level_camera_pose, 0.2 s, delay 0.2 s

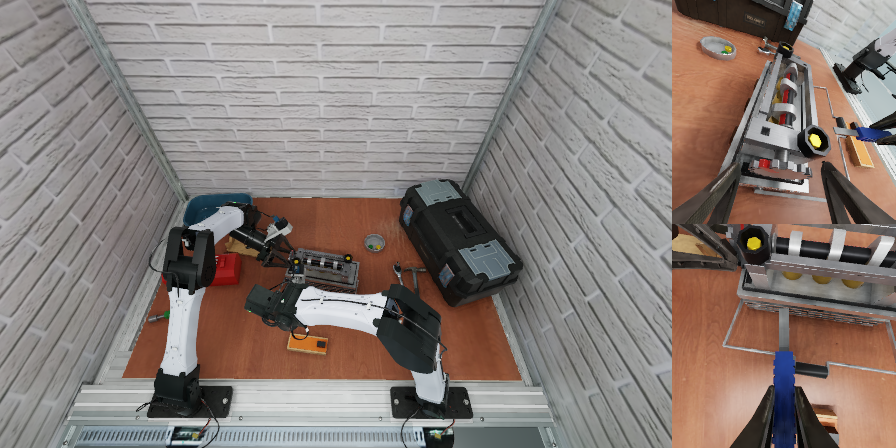R -97 784 348, 2 85 53, 100 0 -4, 19. L -146 798 516, 85 45 -27, -10 -37 -92, 69. Camera 886, 0 77 64, 100 -1 0
R476696337502585553600500496019 L463700379585545473490463408069

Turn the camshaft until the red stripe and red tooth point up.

R476696337502585553600500496000 L464699379586544474490463407069
